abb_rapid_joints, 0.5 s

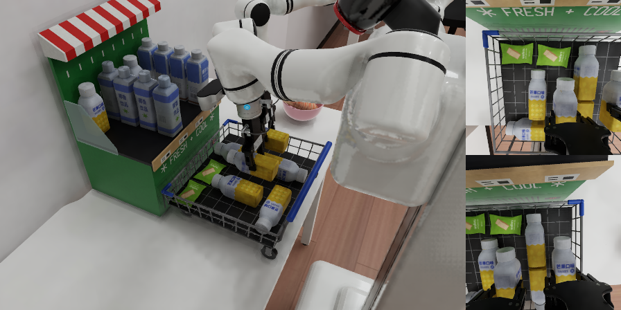R joints 62 87 -136 -76 84 87 -304, 285 -152 144, -19 1 -98, -1 -100 -1, 45. L joints -88 -116 129 47 -78 -88 -63, 268 -30 145, -17 1 -98, -2 -100 0, 46. Camera 6 646 783, 33 -68 -65, -90 -44 0
T_ROB_R: MoveAbsJ [62.0,86.7,-135.5,-75.6,83.7,86.7,-304.5], vmax, fine, tool0;
T_ROB_R: g_MoveTo 45.3;
T_ROB_L: MoveAbsJ [-88.1,-115.6,128.5,46.7,-78.2,-87.7,-63.3], vmax, fine, tool0;
T_ROB_L: g_MoveTo 45.8;

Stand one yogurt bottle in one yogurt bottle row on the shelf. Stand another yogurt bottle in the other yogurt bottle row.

T_ROB_R: MoveAbsJ [62.5,86.0,-134.9,-76.3,84.1,87.2,-304.2], vmax, fine, tool0;
T_ROB_R: g_MoveTo 0.0;
T_ROB_L: MoveAbsJ [-89.2,-113.9,130.7,47.7,-81.4,-87.0,-63.7], vmax, fine, tool0;
T_ROB_L: g_MoveTo 0.0;
